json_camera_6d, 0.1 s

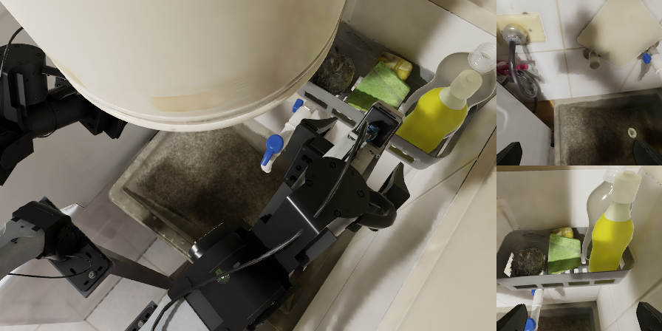R 138 -21 521, 58 -54 61, 77 60 -21, 92. L -212 -133 723, 56 -41 72, 74 64 -21, 92. Camera 1124, 0 -32 -95
{"right": {"position": [0.138, -0.021, 0.521], "rotation": [0.253, -0.593, -0.765, 0.773, 0.599, -0.209], "gripper": 0.092}, "left": {"position": [-0.212, -0.133, 0.723], "rotation": [0.376, -0.651, -0.659, 0.737, 0.641, -0.213], "gripper": 0.092}}

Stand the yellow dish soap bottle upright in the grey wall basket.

{"done": true}
